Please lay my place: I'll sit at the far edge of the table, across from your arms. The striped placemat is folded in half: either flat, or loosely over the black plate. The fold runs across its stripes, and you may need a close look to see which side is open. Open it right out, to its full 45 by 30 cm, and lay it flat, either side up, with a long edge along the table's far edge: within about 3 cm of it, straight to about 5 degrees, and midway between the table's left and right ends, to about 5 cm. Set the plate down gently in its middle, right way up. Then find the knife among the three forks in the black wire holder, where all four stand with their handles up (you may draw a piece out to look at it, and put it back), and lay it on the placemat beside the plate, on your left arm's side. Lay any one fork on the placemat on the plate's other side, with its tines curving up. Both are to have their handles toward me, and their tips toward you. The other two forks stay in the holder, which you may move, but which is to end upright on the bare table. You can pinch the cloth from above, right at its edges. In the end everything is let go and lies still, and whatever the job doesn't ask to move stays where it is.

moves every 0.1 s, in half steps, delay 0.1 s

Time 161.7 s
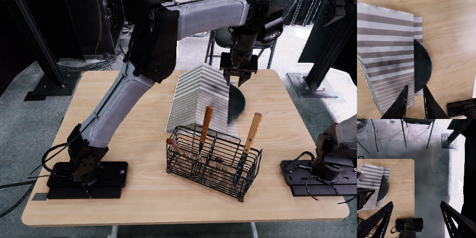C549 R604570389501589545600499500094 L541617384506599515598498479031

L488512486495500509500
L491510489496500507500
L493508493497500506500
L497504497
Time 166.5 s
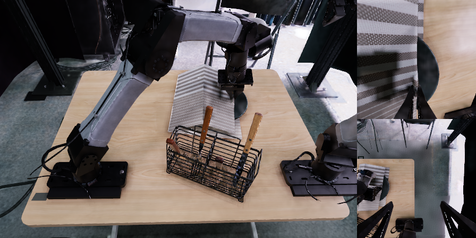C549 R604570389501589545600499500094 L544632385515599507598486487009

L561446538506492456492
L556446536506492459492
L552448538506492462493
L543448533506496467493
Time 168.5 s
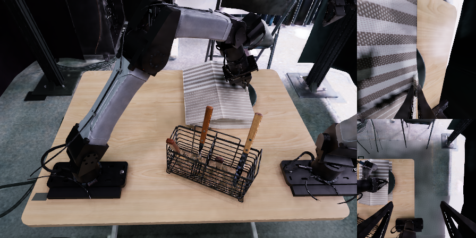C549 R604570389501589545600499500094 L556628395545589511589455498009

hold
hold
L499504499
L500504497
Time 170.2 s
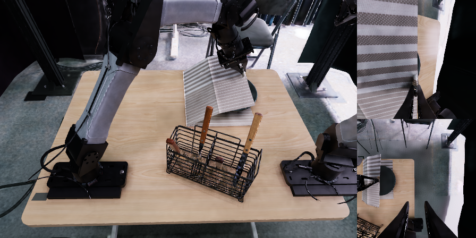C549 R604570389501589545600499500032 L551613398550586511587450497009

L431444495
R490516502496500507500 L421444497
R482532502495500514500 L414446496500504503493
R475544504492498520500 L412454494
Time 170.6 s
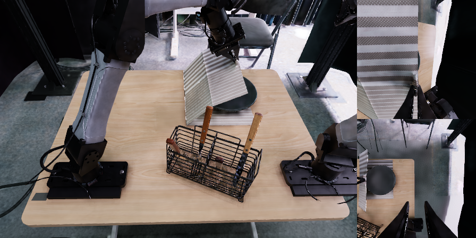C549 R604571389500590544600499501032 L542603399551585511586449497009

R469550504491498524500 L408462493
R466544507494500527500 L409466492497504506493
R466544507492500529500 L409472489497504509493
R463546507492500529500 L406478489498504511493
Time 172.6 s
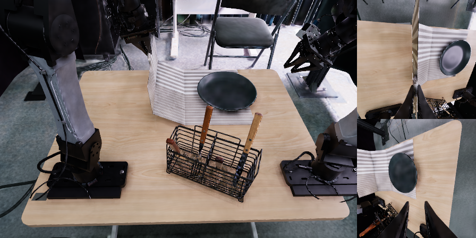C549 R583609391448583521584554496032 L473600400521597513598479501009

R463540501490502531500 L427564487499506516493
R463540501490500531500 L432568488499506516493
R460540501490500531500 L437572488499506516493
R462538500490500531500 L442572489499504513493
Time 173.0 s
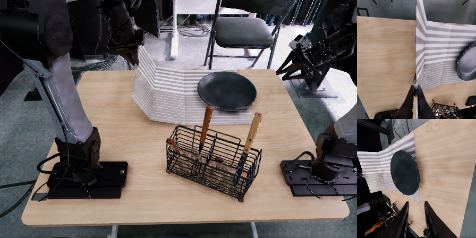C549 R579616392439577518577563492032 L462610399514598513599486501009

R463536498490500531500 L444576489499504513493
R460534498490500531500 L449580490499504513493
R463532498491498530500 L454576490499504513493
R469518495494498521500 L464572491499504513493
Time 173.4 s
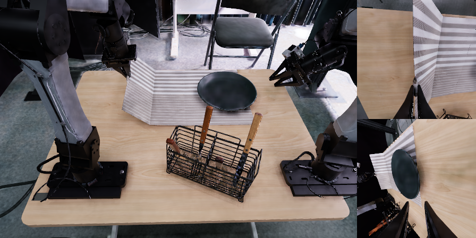C549 R576623393431570515570571489032 L454621399509599513600491501009

R477504495496498516500 L470566491498504511493
R483496492498500511500 L476562491496504510493
R484496491496500510500 L478556491495504509493
R484496488493500510500 L483552489495502509493
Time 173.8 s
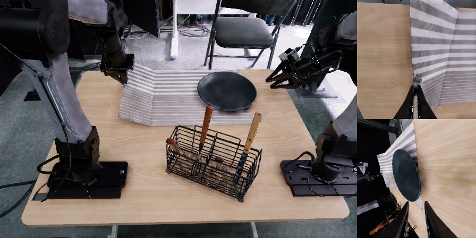C549 R574625394428567515567574489032 L451628399505599515600495501009

R485496486493500510500 L484548488493502507493
R488496486495500509500 L485546486493502507493
R493498488495500506500 L487546485492502506493
R494498492 L485544483492502506493
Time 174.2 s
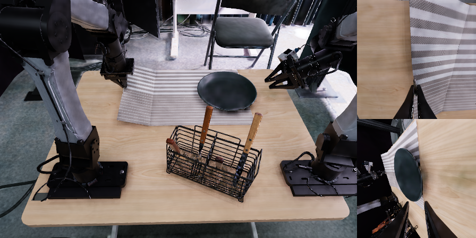C549 R573625393425565514564576489032 L450632400503599516600497500009

R497498494 L487544482492502506493
L487542482492502506493
L487538482492502506493
L488532481490502505493
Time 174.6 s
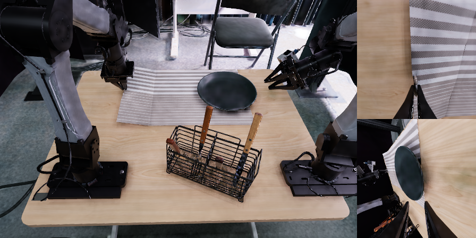C549 R572625393425564513563577488032 L449634400502599516600497500009

L488528481490502505493
L489528479490502505493
L489528479490500505493
L489528479490500505493
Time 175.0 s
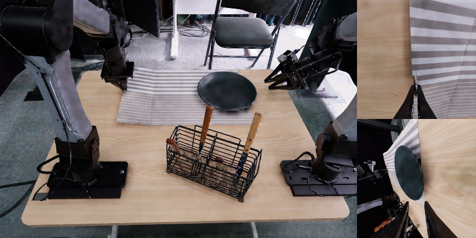C549 R572625392425564513563577487032 L449635400502599516600498500009

L489524479490500505493
L492516479490500505493
L492510482493502504493
L494508483493502504493
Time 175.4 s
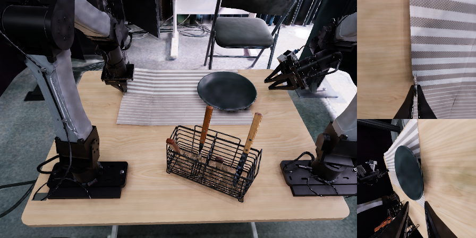C549 R572625392425564513563577487032 L449637400502599516600498500009

L494506483493502504492
L495504487494502503493
L495504487494502503492
L497504489494502503492
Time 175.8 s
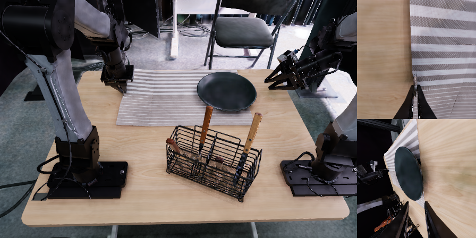C549 R572625392425564513563577487032 L448638399502599515600498501009

L498502490
L498502493
L501500496
hold
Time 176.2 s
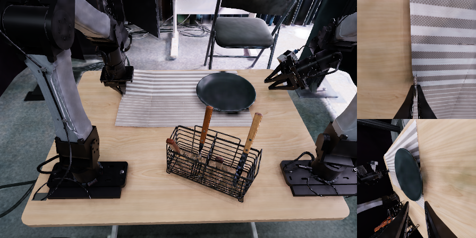C549 R572625392425564513563577487032 L448638399500599514600500501009

hold
hold
hold
hold
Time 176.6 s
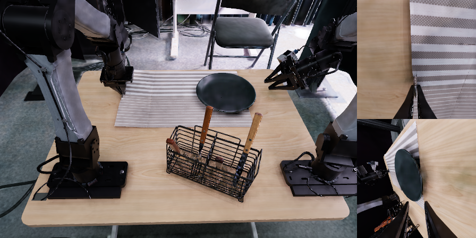C549 R572625392425564513563577487032 L447638398500599513600500501009

hold
R487520502
R473536502
R469542504
R472540512
R481534520
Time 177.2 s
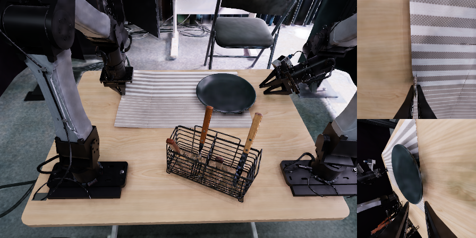C549 R568629390424564511563576487032 L447638398500599512600500500009

R482532519
R485532516 L503498503
R486530515
R488528513
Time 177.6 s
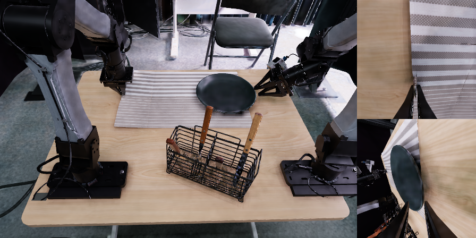C549 R565632392424564513563577488032 L447638398500599512600500500009

R488528510
R488528510
R489528509
R493524507
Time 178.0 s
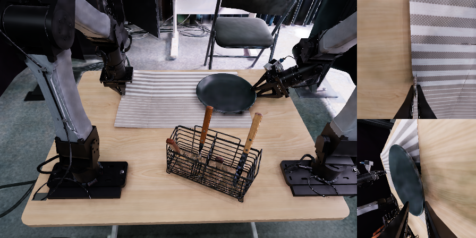C549 R563634392424564513563577488032 L447638398500599512600500500009

R497520506
R500516506
R500516506
R499516504
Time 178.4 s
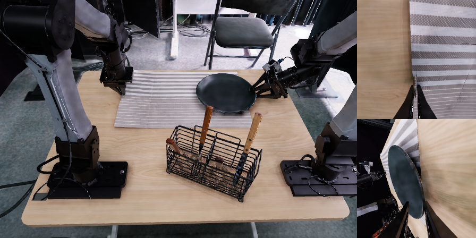C549 R562635393424564513563577488032 L447638398500599512600500500009

R500512503
R500506503
hold
hold
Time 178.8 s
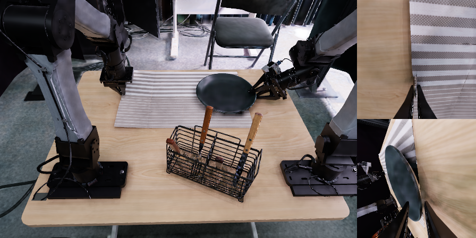C549 R562636393425565513563576487032 L447638398500599512600500500009

hold
hold
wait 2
R499500501500500500468 L500498503501500499533
R499498501500500500468 L500498503501500499533
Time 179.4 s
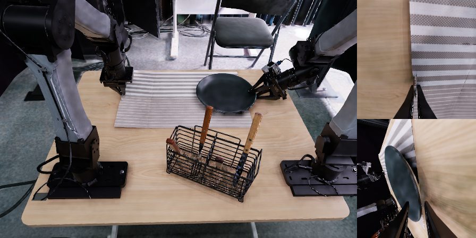C549 R562636393425565513563576487032 L447638398500599512600500500009

R499498501500500500487 L502498504503498500523
R499496501501500501494 L503498508
R499496501501500501494 L502498510504496498500
R499496501501500501494 L499498510504496498500
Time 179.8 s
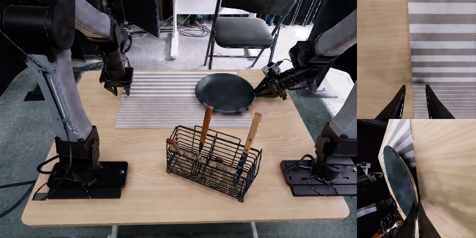C549 R562637393425565513564576487006 L447638397500599511600501498040

R499484501 L499468507
R499470501 L502438507
R499466501 L502430507
R496434504 L512414490508500497500
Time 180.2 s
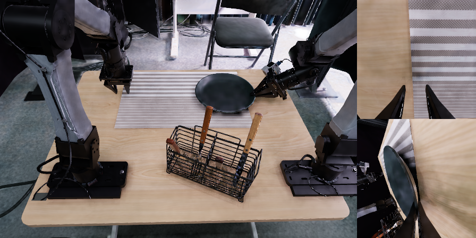C549 R562637393425565512564576486006 L447635398500599511600500498040

R492404506503498503494 L522410465508502494500
R462404511506494505494 L532418448510506493500
R428416515507490510494 L542430441511508491500
R431440509506490514494 L531460452507506493500
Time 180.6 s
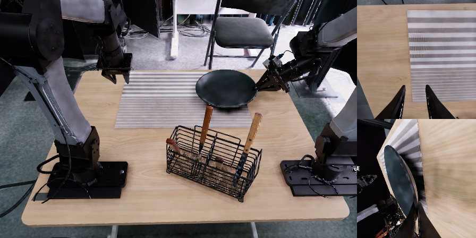C549 R562631393428569511567572485006 L449624396502599516600499497040

R425456512503492514494 L529476448504504493500
R423460524508494515494 L531478447504504493500
R432460532510494515494 L530478451505504494500
R419464537512492517494 L531470452510504493500
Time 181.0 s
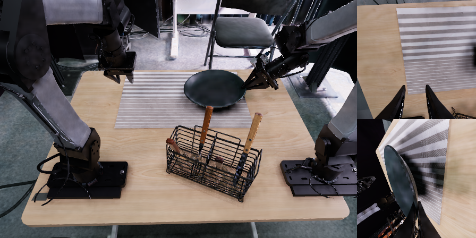C549 R552628392428569505569572487006 L455618389506598521600496493040

R415468538510492515494 L531470452511504491500
R416468539512492517494 L528474452508504491500
R409466538513490518494 L531470449510504493500
R407468541513490518494 L534468447511504491500
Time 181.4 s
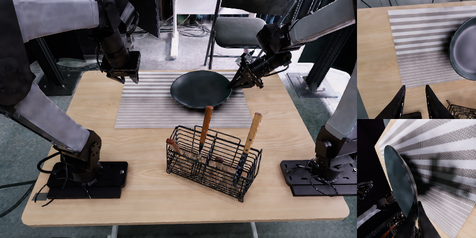C549 R539630394428569499569572490006 L461612382511596527599492487040

R414466542513492518494 L531474449510504493500
R431478539513494518494 L529472448510504493500
R450488536513496518494 L529470448511502494500
R467494532515498517494 L532470445511504494500
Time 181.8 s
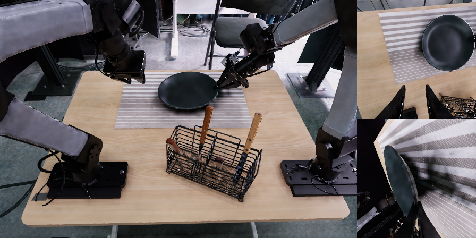C549 R529632395427569496569572493006 L468606374518593532597487481040

R474494531515496517494 L527470448514502494500
R475490526516496518494 L520472456513498495500
R481498520513496515494 L517476458511498497500
R483500515510496515494 L516476463511496497500
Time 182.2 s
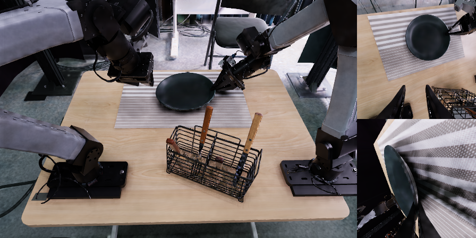C549 R527635398426568498568574494006 L475601365525590536595484473040

R486502509507496512494 L516474466513496495500
R489502506506498511494 L516470471515494495500
R492504503505498510494 L515466475515494495500
R493506502503498508494 L516464480517494494500
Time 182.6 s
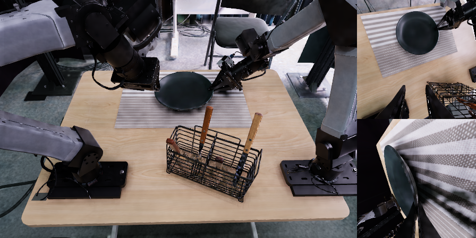C549 R526636399425566499566575497006 L479599358528588537593483469040

R494508500502498507494 L516458482517494491500
R496506499500498506494 L515458481518494490500
R499504499 L516458482518494490500
R499504499 L516458482517494491500
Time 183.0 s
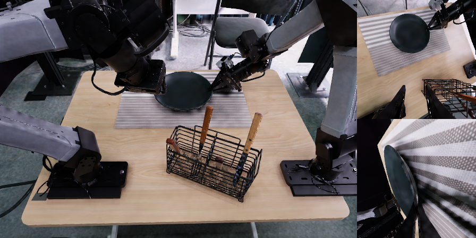C549 R525637400423564499564577498006 L484595352531586540592483464040

L516458482517492491500
L518458484517492491500
L518462484517492491500
L518462484517494491500
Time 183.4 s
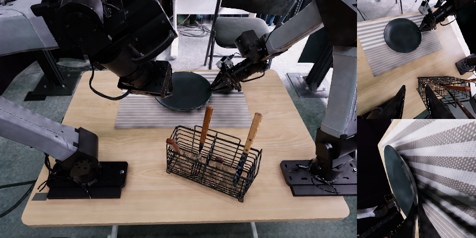C549 R525637400423564499564577498006 L489590345537582544590482460040

L519460482518494490500
L523458481518494490500
L525456479519494488500
L526454478519494488500
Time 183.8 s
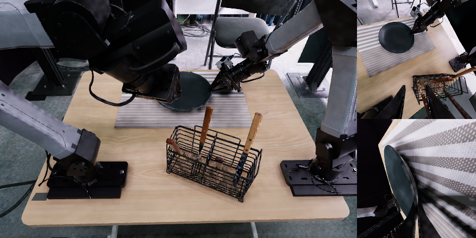C549 R525637400423563499563577498006 L493586339540579546588481456040

L528452476521494487500
R500500497 L534450472522496488500
R500500497 L541450468524496487500
R500500497 L551456469525496488500
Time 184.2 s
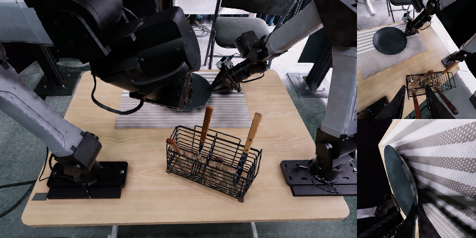C549 R525637400423563499563577498006 L500581330546574549584481450040

R500500497 L560464471525496488500
L542472487521494489500
L549480491520492491500
L559484490520494491500
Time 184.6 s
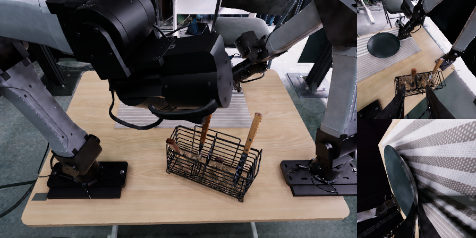C549 R525638400423563499563577498006 L509579323548569554583484447040

L576494486520494494500
L582506486517494497500
L558498497514494494500
L552496500512494493500
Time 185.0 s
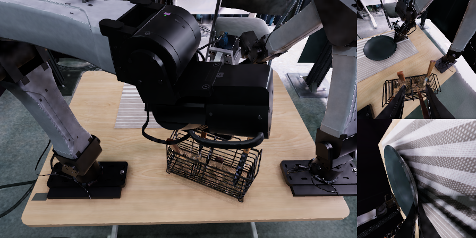C549 R525638400422563499563578499006 L519582320545567558584490447040

L547494503512494493500
L551496501513494495500
L538496506513496495500
L531494507513496495500
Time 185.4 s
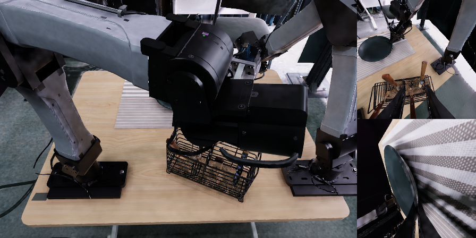C549 R525638399422563499563578499006 L526584317545566560584492447040

L527490512511496494500
L529490510511496497500
L526492510511496497500
L523492511511496497500
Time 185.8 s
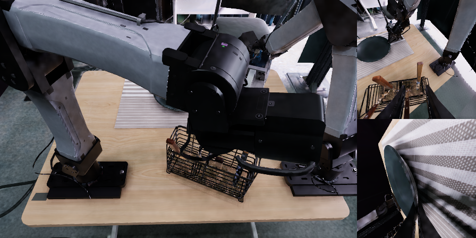C549 R525638399422563499563578498006 L530585317544566561585492447040

L522492512513496498500
L523492511513496498500
L520492511513496498500
L513490512511498497500
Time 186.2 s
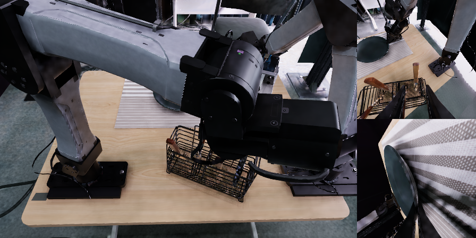C549 R525638399422563499563578498006 L533587316543566562585493448040

L508486515511498497500
L506484514510498495500
L505484515511496497500
L505484515511496497500
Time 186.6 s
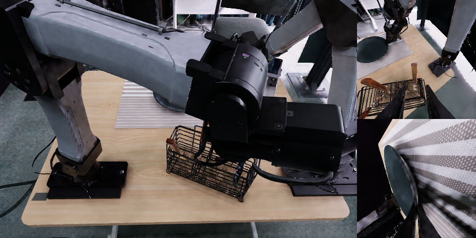C549 R525638399422563499563578498006 L534587316543565562585494448040

L505488513508498497500
L502494510507498498500
L500498506
hold
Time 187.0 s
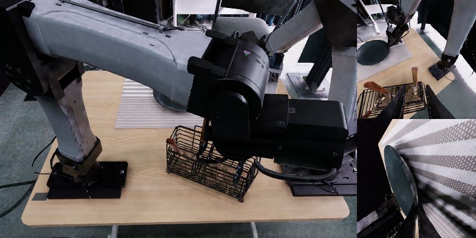C549 R525638399422563499563578498006 L534585318544562565586494449040

hold
L499504499
L500504497
L500504497
L500504497
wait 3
L504524507497500500500
L510540515496500502500
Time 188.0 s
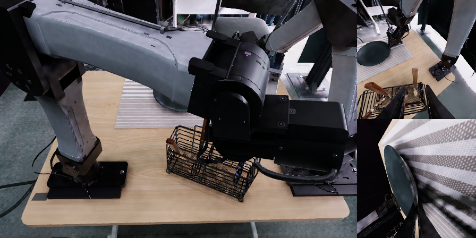C549 R525638399422563499563578498006 L535585318544561566586494449040

L510544518
L515534517
L517530511493504499500
L516528507493504499500
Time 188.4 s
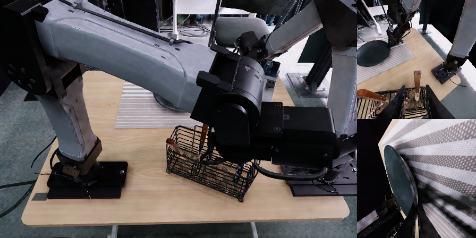C549 R525638399422563499563578498006 L536591321542561567586496450040

L514524505493504499500
L513518504493504499500
L511518502493504499500
L510520504494504500500
